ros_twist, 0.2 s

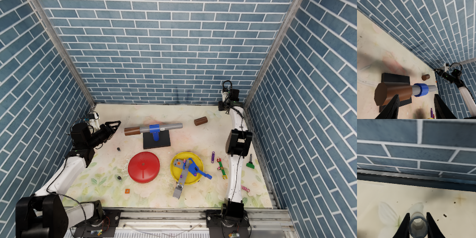R 677 -377 79, 71 9 -70, 12 -99 0, 21. L 381 246 231, 83 -48 -27, -5 -54 84, 46. Camera -108 -59 899, 63 -1 -78, 0 -100 2

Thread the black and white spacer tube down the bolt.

right_twist: {linear: {x: 0.004, y: -0.001, z: 0.021}, angular: {x: 0.00, y: -0.03, z: 0.00}}
right_gripper: {position: 0.000}
left_twist: {linear: {x: 0.000, y: 0.000, z: 0.000}, angular: {x: 0.00, y: 0.00, z: 0.00}}
left_gripper: {position: 0.046}
